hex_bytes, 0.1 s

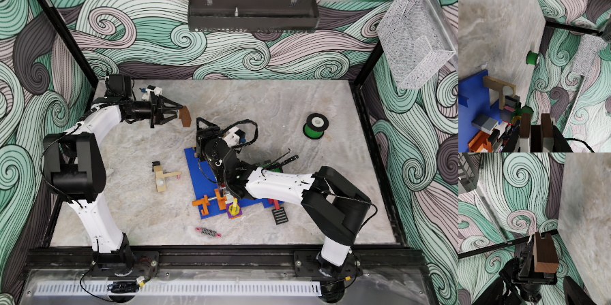R -83 678 452, -43 16 89, -10 97 -22, 58. L -159 703 536, 93 31 22, 25 -94 24, 29. Camera 890, 1 88 48, 100 -1 0

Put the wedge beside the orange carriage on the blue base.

7F081F7F780080080061F80380C8157E17E5801FFF
